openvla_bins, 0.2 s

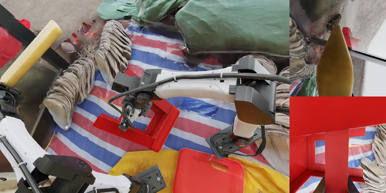R -49 60 652, -27 43 86, -87 -50 -3, 25. L -517 -39 591, -48 -50 72, -55 -47 -69, 17. Camera 883, -24 -39 -89

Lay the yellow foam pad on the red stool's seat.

138 125 136 117 152 136 0 128 128 128 128 128 128 0
